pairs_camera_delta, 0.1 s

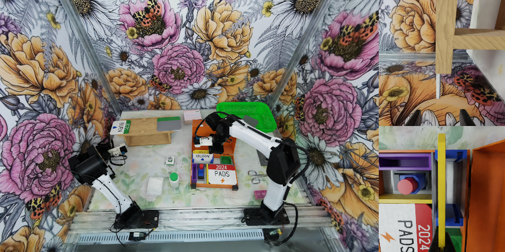R 113 137 850, -25 63 73, 4 -75 66, 5. L -458 80 921, -4 -74 67, 3 67 74, 41. Camera 881, 0 -65 -76

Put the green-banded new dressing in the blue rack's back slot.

R: position x=-1 y=+6 z=+10 rotation rx=+0.6 ry=-0.4 rz=+0.3 grip=-5 | L: position x=+0 y=+0 z=+0 rotation rx=+0.0 ry=+0.1 rz=+0.0 grip=+1
